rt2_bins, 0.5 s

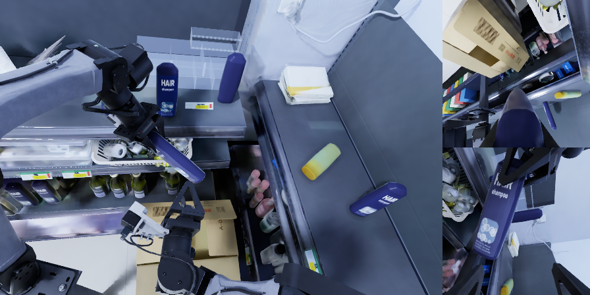R 222 29 166, 98 18 -2, 5 -16 99, 77. L 334 132 163, 0 -53 -85, 94 -28 18, 34. Camera -1 2 698, 58 -4 -82, 21 -96 20

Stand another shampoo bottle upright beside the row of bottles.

0 129 128 128 126 128 127 42 119 108 121 112 154 134 255
